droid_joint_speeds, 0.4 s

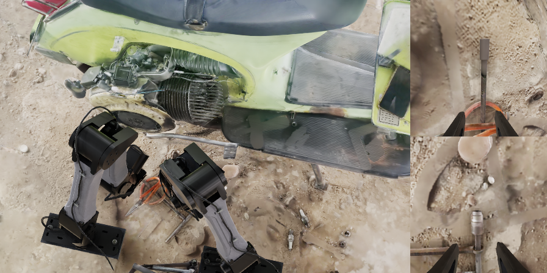R joints 49 124 34 5 20 78, 197 -65 61, 29 -17 -94, -51 -86 0, 46. L joints -22 121 16 33 -7 -83, 216 153 65, 32 2 -95, 83 -49 28, 37. Camera -155 -150 1559, 34 7 -94, 21 -98 0

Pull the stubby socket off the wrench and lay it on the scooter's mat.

[-0.07, 0.26, 0.05, 0.22, -0.01, -0.12, 0.51, 0.02, 0.31, 0.11, 0.20, 0.01, 0.03, 0.60]
